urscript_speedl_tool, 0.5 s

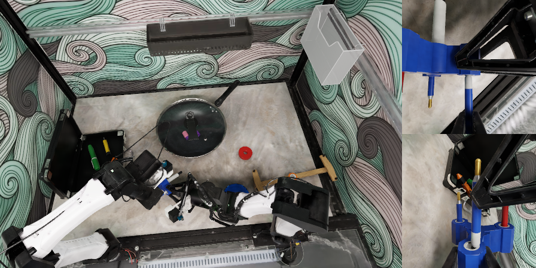R -129 830 268, -91 27 31, -6 -84 54, 24. L -172 795 234, 23 97 6, 76 -14 -64, 7. Camera 968, -2 86 52, 100 3 0

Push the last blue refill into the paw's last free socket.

speedl(in_tool([-0.001, 0.001, 0.000, 0.00, 0.00, 0.00]), a=5) # right
rq_move(255) # right
speedl(in_tool([0.001, 0.000, 0.000, 0.00, 0.00, 0.00]), a=5) # left
rq_move(255) # left
